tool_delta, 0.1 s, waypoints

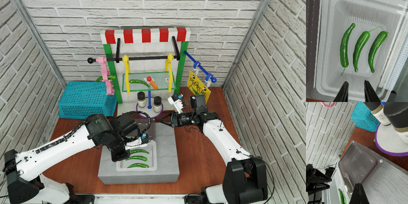R 47 666 421, -90 40 18, 44 75 49, 0. L -107 686 272, 21 98 5, 25 -1 -97, 23. Camera 903, 1 78 62, 100 -1 0

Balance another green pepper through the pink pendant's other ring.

R500500500500500500500 L500499509500499501496
